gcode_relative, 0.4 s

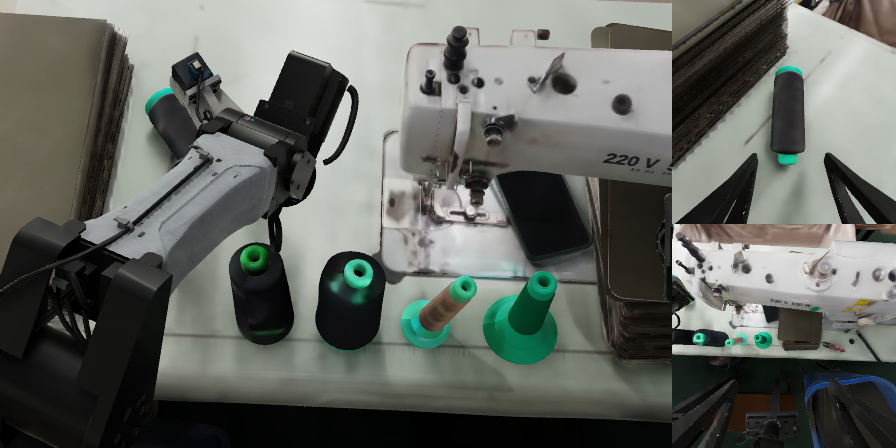R 273 -275 318, 50 -1 -86, 0 -100 1, 95. L 497 117 61, 53 41 -74, 60 -80 -2, 71. Camera -1 -4 849, 48 0 -88, 0 -100 0

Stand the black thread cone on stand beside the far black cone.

T2 G91 G1 X11.9 Y10.0 Z-17.0 A0.0 B0.0 C0.2 S71.1
